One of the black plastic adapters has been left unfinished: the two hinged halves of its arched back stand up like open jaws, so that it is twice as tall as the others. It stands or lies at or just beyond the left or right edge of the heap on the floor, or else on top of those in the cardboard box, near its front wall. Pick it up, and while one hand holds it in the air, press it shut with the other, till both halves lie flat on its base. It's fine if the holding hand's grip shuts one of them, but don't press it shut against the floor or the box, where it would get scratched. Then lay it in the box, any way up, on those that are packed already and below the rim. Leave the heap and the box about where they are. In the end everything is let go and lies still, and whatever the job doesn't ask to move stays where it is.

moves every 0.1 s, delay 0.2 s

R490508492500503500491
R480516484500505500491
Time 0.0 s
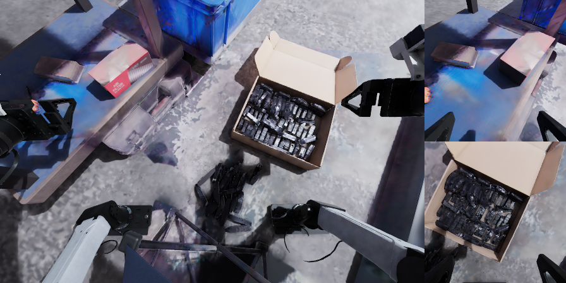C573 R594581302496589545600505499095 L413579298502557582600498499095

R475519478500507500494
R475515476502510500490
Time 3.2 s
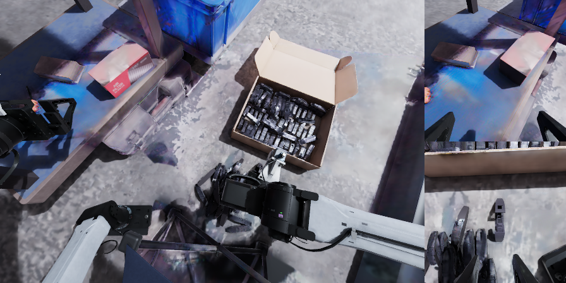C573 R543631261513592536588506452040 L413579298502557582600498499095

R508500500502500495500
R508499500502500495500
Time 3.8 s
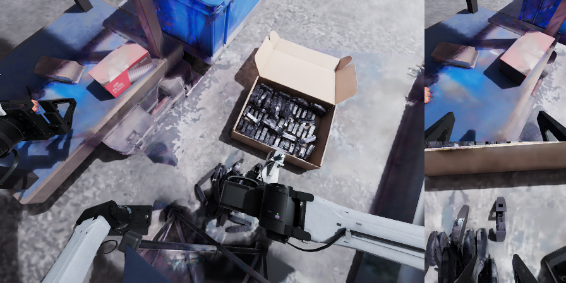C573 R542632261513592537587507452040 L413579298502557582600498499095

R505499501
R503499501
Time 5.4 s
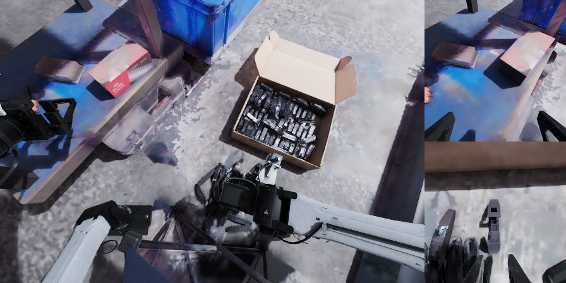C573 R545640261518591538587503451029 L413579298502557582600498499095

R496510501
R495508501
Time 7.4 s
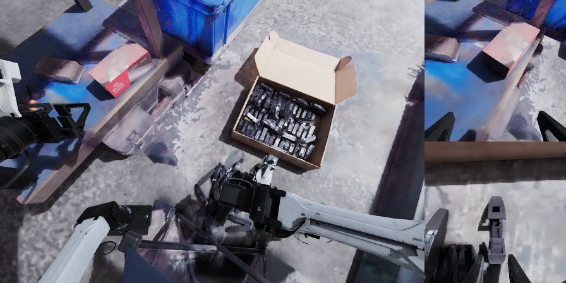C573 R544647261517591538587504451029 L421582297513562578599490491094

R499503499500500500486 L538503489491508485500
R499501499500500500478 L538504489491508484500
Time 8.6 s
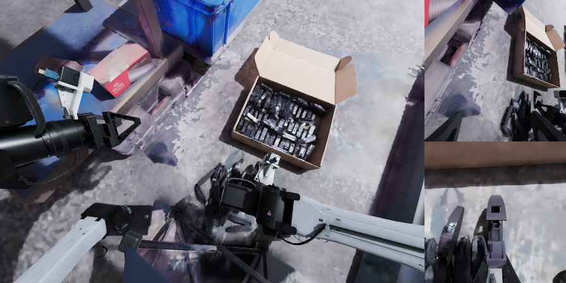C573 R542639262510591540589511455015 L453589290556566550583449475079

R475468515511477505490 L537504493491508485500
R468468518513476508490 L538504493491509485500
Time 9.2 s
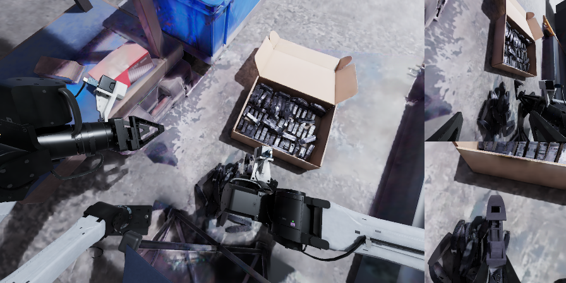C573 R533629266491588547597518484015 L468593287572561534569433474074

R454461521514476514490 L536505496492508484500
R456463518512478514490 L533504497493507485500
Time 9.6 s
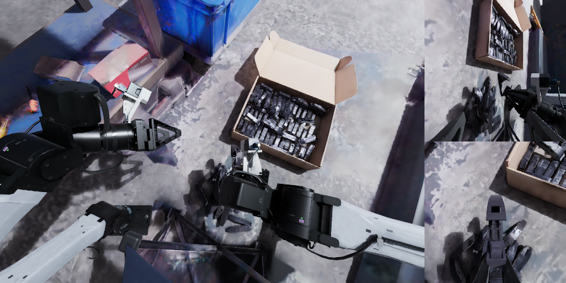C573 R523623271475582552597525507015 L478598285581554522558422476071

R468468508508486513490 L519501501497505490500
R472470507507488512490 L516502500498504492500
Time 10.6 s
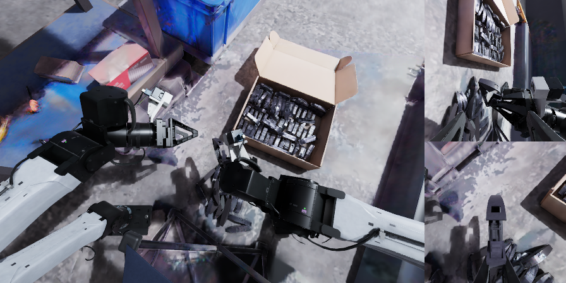C573 R512618275456575550590531532015 L488603286590543512544413478071

R487477504504498509490 L503499497499502498500
R487477504504498509490 L503499496499502498500
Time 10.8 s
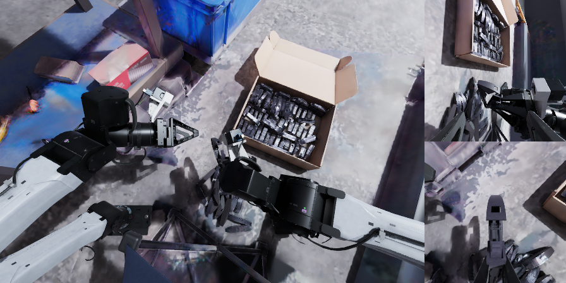C573 R512618275455575549589531533015 L489603286590542512544413478071

R488477504503499509490 L503499496
R489479503503499508490 L502500497
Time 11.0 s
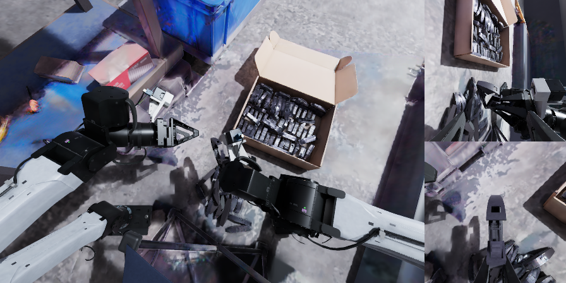C573 R511617276455574549589532534015 L489603286590541512543413478071

R492483503502499507490 L501500498
R496491501501500504490
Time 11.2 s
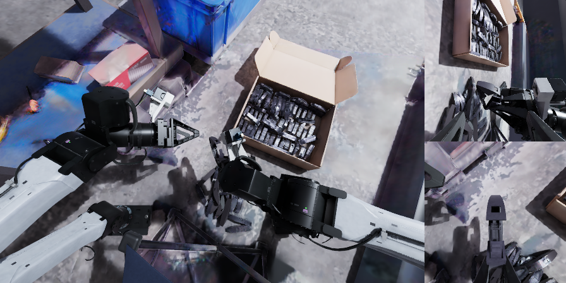C573 R510615276452572550587534535015 L489603286591541511542412478071

hold
hold
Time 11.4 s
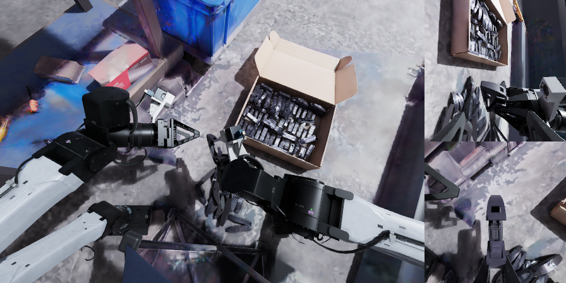C573 R508612277449569551586537536015 L489602285591540510542412478071

hold
hold
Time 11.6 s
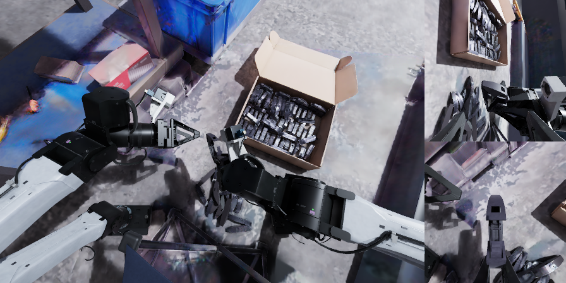C573 R508611277448569551585538536015 L490602285591540510541412478071

L510502503500498500500
L520504507501497499500
L523507507501497500500
L520508509502496500500
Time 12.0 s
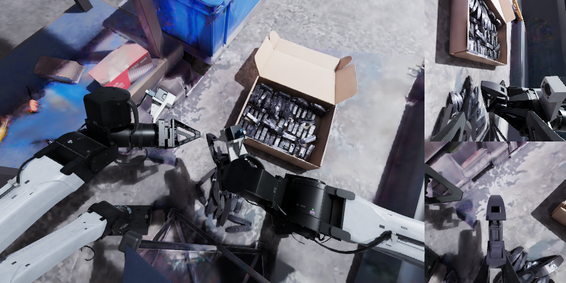C573 R508611277448569551585538536015 L491603285591540509541411478071

L515505510503496500500
L514504510503496500500
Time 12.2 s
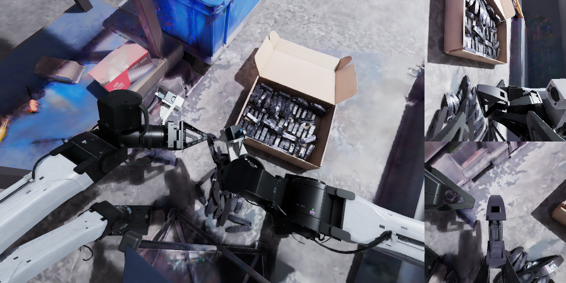C573 R508611277448569551585538536015 L495605284591540507541411479071

L513504510502496501500
L512504509502496501500
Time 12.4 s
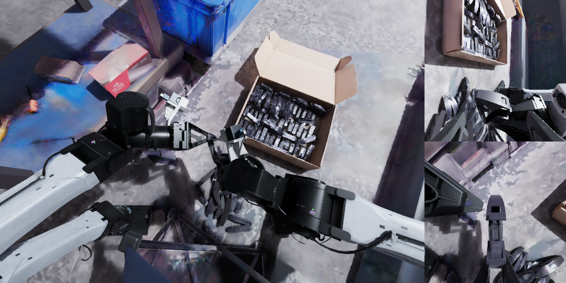C573 R508611277448569551585538535015 L498606285591540508540411479071

L510503509502497501490
L509501509503497500490
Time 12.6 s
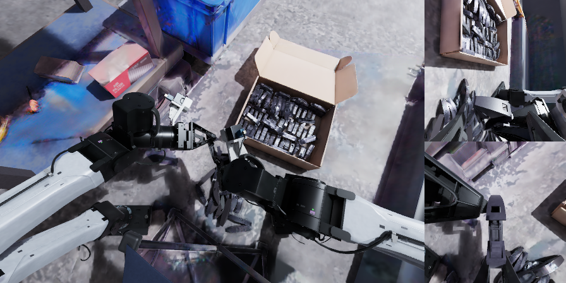C573 R508611277448569551585538535015 L500607285591540507541411479071

L507500508503497500480
L507499507503497500485
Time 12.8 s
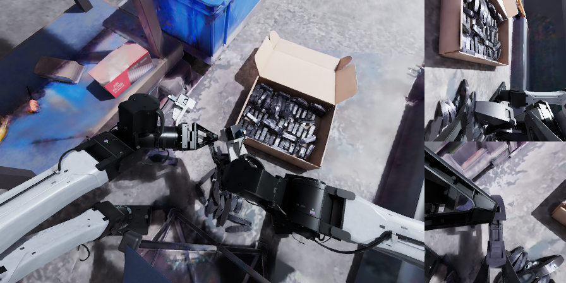C573 R508611277448569551585538535015 L502609285591541507541411480064

L504499506502497500473
L502499506502497501480
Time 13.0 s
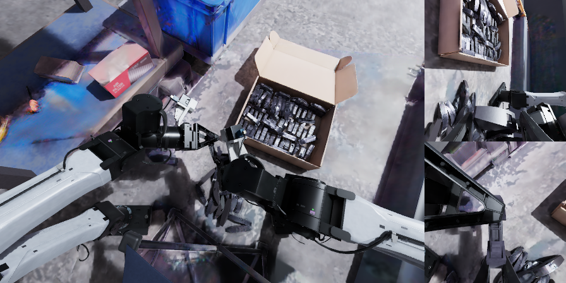C573 R508611277448569551585538535015 L503609285591540507541411479051

L501499506502497501469
L501498506502497501470
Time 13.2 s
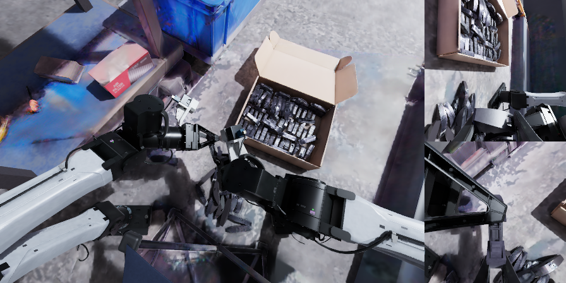C573 R508611277449569551586538535015 L504609285591540507541411479041

L500498506502497501470
L500498506502497501490
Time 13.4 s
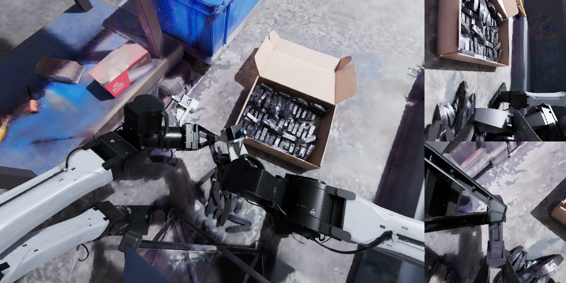C573 R508611277449569551586538535015 L504609285591540507541411479040

L501497505
R500503498499498499490 L501498505
R501505496498497498490 L500498505
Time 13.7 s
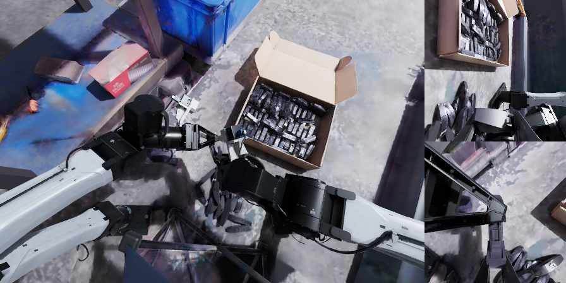C573 R509611277449569551586538535015 L504610285591541507541411479040

R501507495493495495490 L500497505502498501490
R501508493487492492490 L500497505503499501490
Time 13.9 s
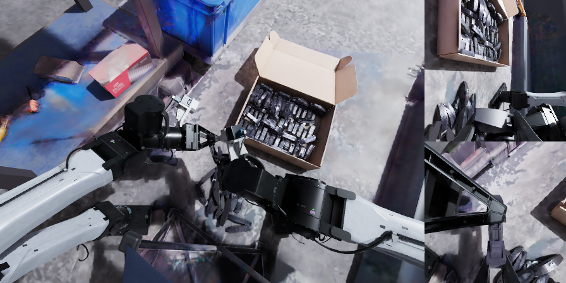C573 R509612277449569551586538535015 L504610285591541507541412478040

R500508493483491491490 L500496504504499502490
R500509492482490491490 L500496504504499502490
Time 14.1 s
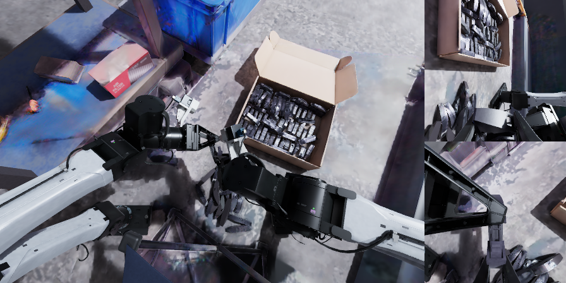C573 R509612277449571549586538535015 L504610285591541508541412478040

R500510490481489491490 L501498502503500502490
R501512488480489490490 L501497498504502501469
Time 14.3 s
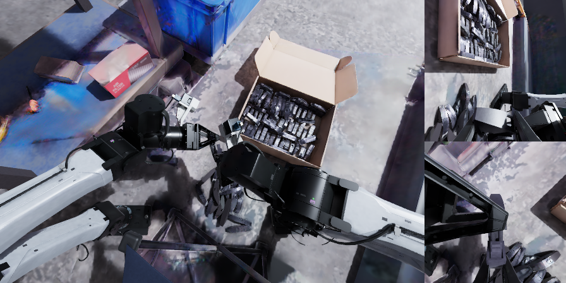C573 R508611278450576543586538534015 L504609286590541510543413476035

R501510488480489491490 L502497495503504501484
R500508490482490492490 L502496495503504500484
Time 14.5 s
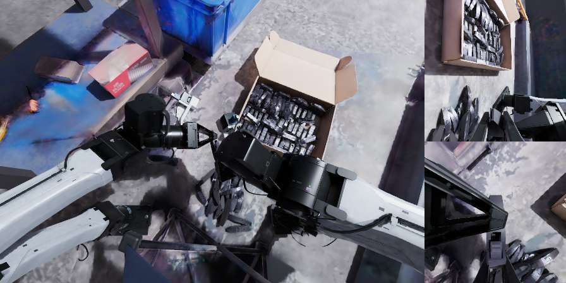C573 R508612279452580536587537533015 L504609287590543512544414476017

R501508490486492494490 L502496495503504500484
R501508488490493496490 L502497493503505500490
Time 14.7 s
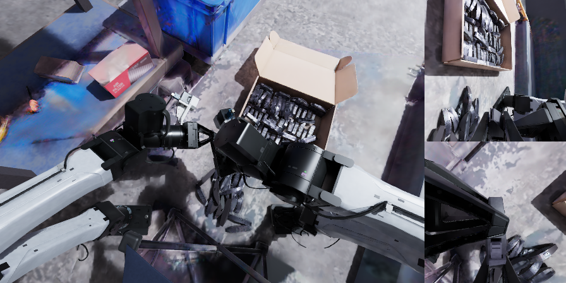C573 R508612280454584528587537532015 L504609287589543513545414476017

R501508487493494497490 L502497492503505500490
R501507488494495498490 L502497492503505500490
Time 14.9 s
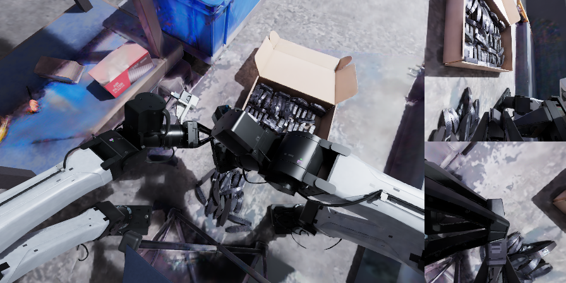C573 R508612280456587523588537532015 L504609288589543513545414476017

R501507488495495498490 L502497493503505499490
R501507488495495498490 L501497494503505499490
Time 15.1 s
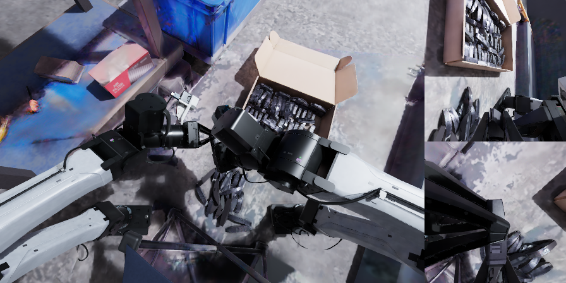C573 R508612280456587522588537531015 L504609287589544513546414476017

R501506489495495498490 L501497495502504499490
R500505490496495498490 L501496495502504499490
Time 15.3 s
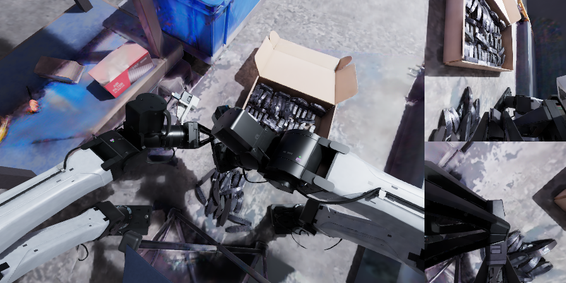C573 R508612280456587521588537531015 L504609287589544513546415475017

R500504491497495499490 L501496496501503499490
R501503492497496499490 L501495497502503498490
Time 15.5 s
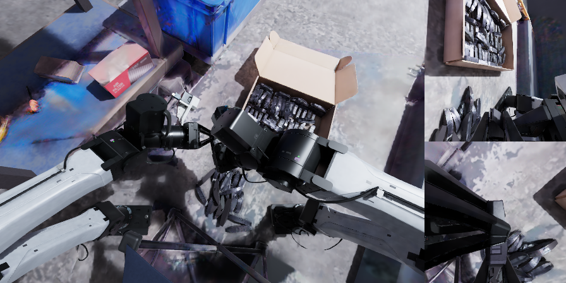C573 R508613280456587520587537531015 L504609287589544513546415474017

R501502493498496499490 L501494498502502498490
R501502494499497499490 L502494499502502498490
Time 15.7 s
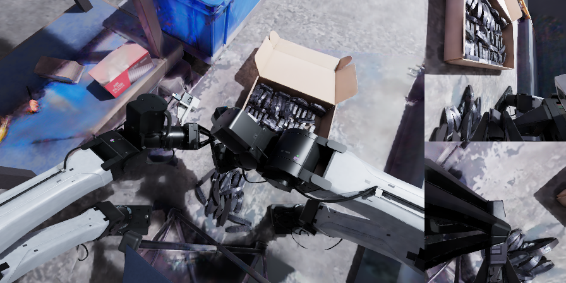C573 R508613279456588519587537532015 L504610286589545512546415474017

R501502495 L502494500502501498490
R501502496 L502494501502501498490
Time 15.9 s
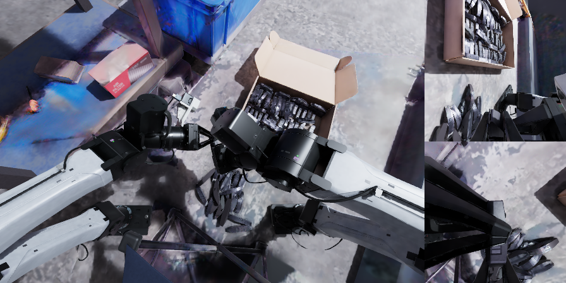C573 R508613279456588518587537533015 L504610286589545511546415474017

R501502496 L502494501
R501502496 L502494501
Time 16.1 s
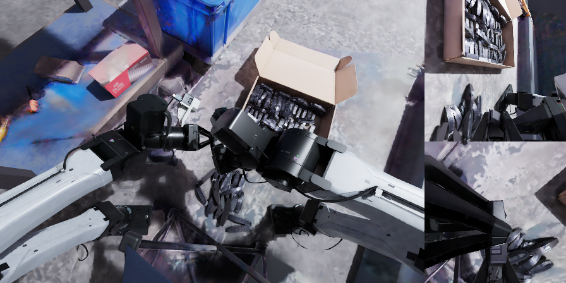C573 R508613278456588518587537533015 L504610286589545511546415473017

R501502497 L502494501
R501501497 L502494501
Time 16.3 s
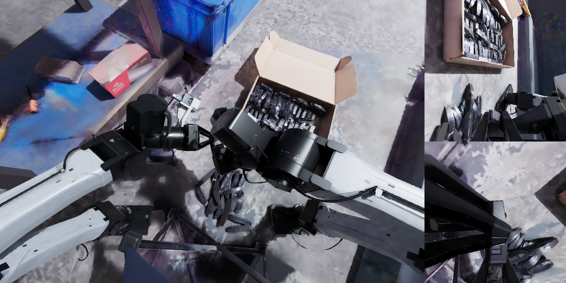C573 R508613278456588518587537533015 L504610286589545510546415473017

R501501497 L502494501
R501501497 L502494502
R500502498 L501494502
R500502498 L501494502
R500502498 L501495502
R500502498 L501495502
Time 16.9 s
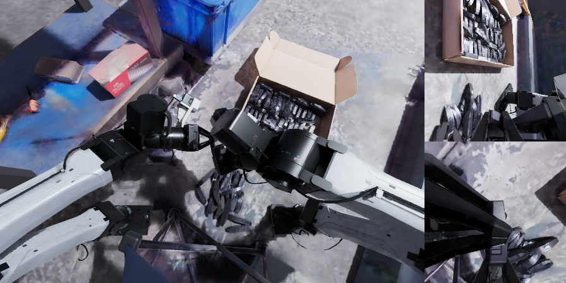C573 R508613278456588517587537534015 L504610285589545509546415473017

R500502499 L501495503
R500502499 L501495503
L501495503
L501495503
L501495503
L501495503
L501495503501499498514
L501495503501499498510
L501496502501499499508
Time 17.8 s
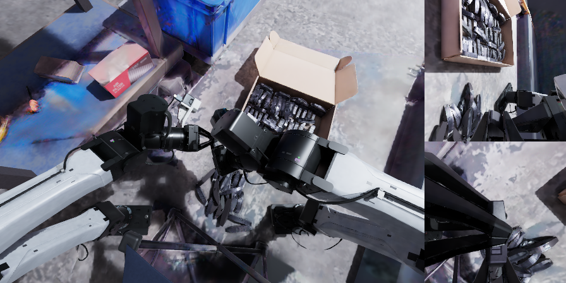C573 R508613278456588517587537534015 L504610285589545509545415472017

R500499507500504501490
R500499507500504501490
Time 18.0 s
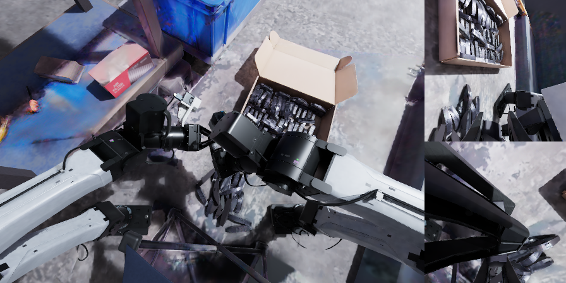C573 R507614276456589515586537537015 L504608286590543510544415471028

R500499507500504501490
R501500505500503500490 L486493500500498501500
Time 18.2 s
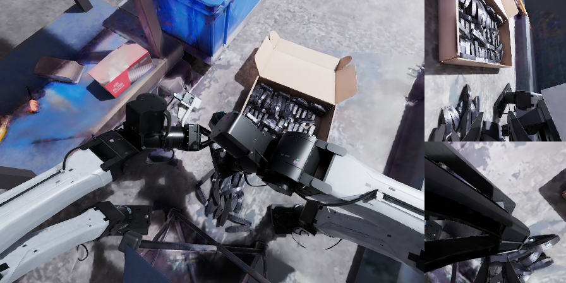C573 R507614276456589515585536537015 L504608286590543510544415471027

R502501503500501499490 L474485499501498502500
R504502502500500498490 L468482497501498502500
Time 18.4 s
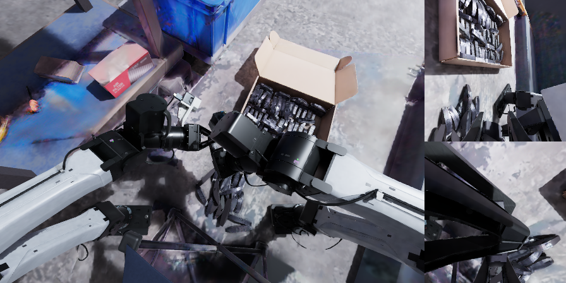C573 R507614276455588514585537537015 L504608286590543510544415471027

R522508505499496492490 L465478497501499504500
R539513510498494487490 L466479495500500505500
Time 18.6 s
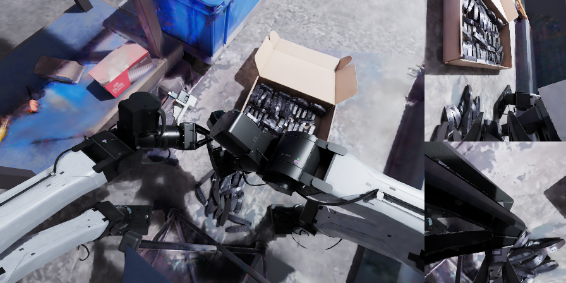C573 R505613276452586514583540538015 L501606287589543513545415471027

R547513516499492485490 L464488492496501509500
R549511518500488485490 L474510486491502510500
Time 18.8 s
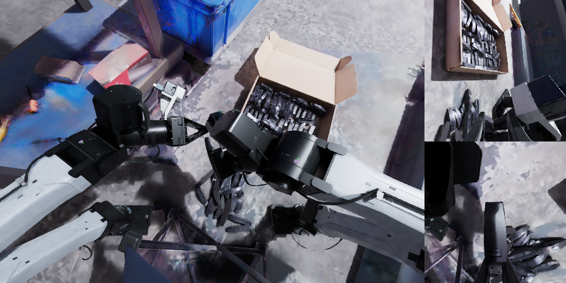C573 R507614275453588510582540540015 L496597289590539519544416466026

R545504523504485488490 L482544483481502514500
R539500525506485490490 L489564482476502515500
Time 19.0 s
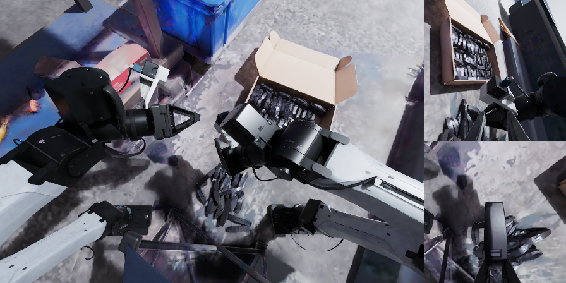C573 R515618275460592503584535541015 L492583291592532525540419456026

R538498528508484490490 L491564485476502515500
R539497529508483490490 L491561486477501514500
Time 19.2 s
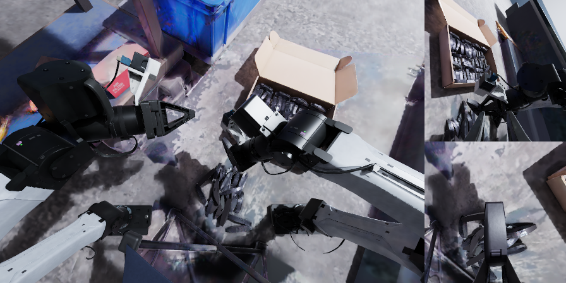C573 R521620277465594498583532545015 L491581291592531525540420454026

R537494531509484491490 L492560487477501513500
R539494532509483490490 L491555488479500512500
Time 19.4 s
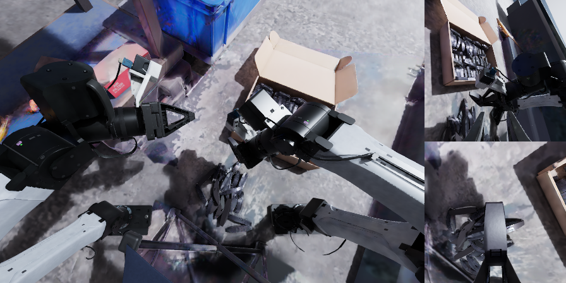C573 R527622279470595494581529551015 L491582290591533523540420455026

R542495533509482489490 L492544487482500510500
R541496532509483488490 L493529488486500507500
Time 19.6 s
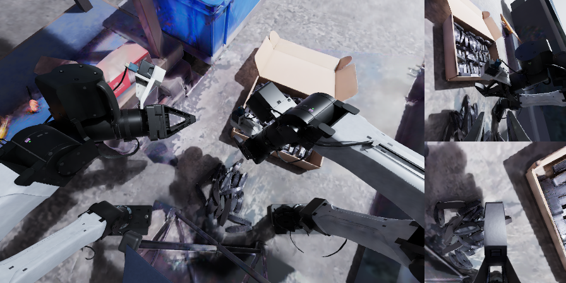C573 R531622281473596492579527555015 L491585290591536522542420457026

R545497533510483487490 L495517490490500505500
R547498533510481485490 L496513492492500504500
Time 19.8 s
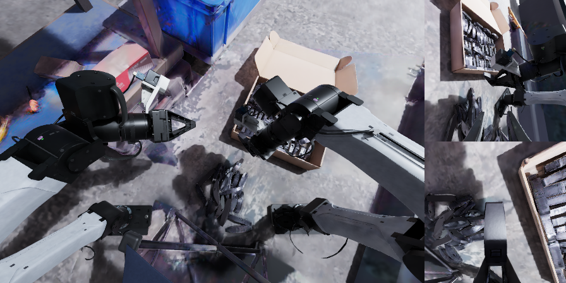C573 R537623284477597489574525562015 L490592289589542519546419464026

R545497533510483486490 L497510494494500503500
R547499535510483485490 L498506496496500502500
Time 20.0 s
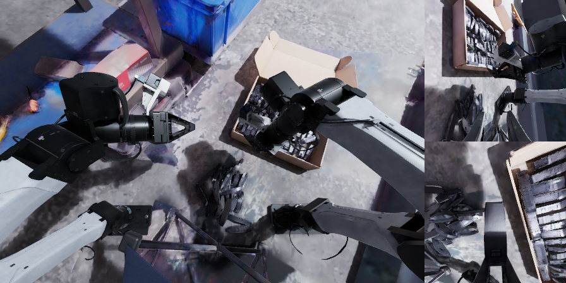C573 R542624287481597488570522568015 L489594288588544517548419467026

R548501536510482484490 L499503498
R546500535510483485490
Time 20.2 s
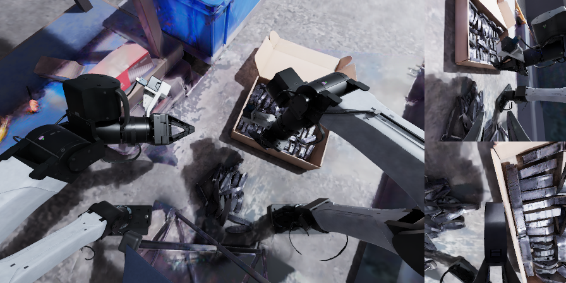C573 R548625290486598487565519573015 L488595287587546516549418469026

R543508534510484485490
R540515535510484485490
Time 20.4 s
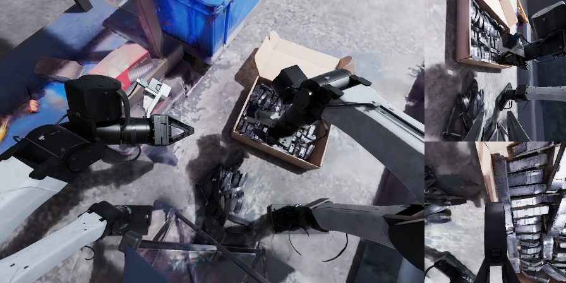C573 R553627292490599487560516578015 L488596286587547515550418470026

R532514532510487487490
R525521525509491488490
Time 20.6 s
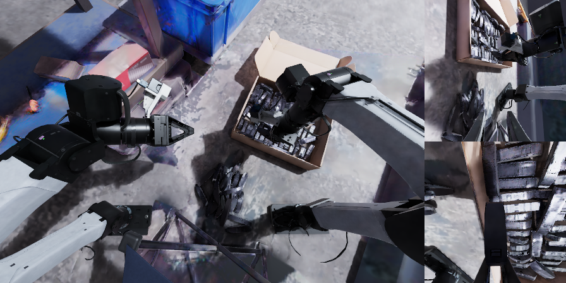C573 R558629295495599487555514583015 L488596286587547515550418471026

R518522520509494490490
R515523518509497491490
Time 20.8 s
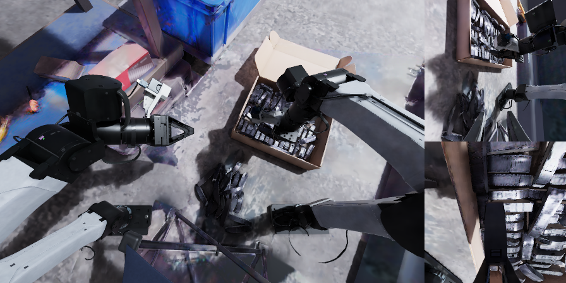C573 R560632297498599487551512585015 L488596286587547515550418471026

R514518519509498491490
R513513520509500492490
